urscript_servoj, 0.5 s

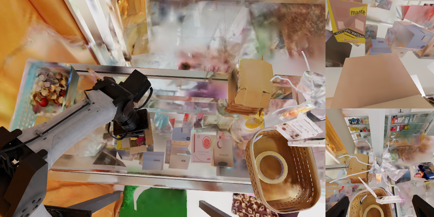R joints -19 50 65 -49 -15 -11, 270 -356 315, 85 -1 -53, 0 -100 1, 95. L joints -29 115 78 -56 18 -43, 284 93 26, -19 -24 -95, 26 -95 19, 16. Camera 164 7 739, 28 3 -96, 11 -99 0
servoj([-0.3317, 0.8712, 1.1375, -0.8501, -0.2607, -0.1951]) # right
rq_move(0) # right
servoj([-0.5107, 2.0120, 1.3680, -0.9783, 0.3164, -0.7496]) # left
rq_move(212) # left

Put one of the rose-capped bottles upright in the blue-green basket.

servoj([-0.5074, 2.0273, 1.3946, -1.0014, 0.3049, -0.7468]) # left
rq_move(213) # left
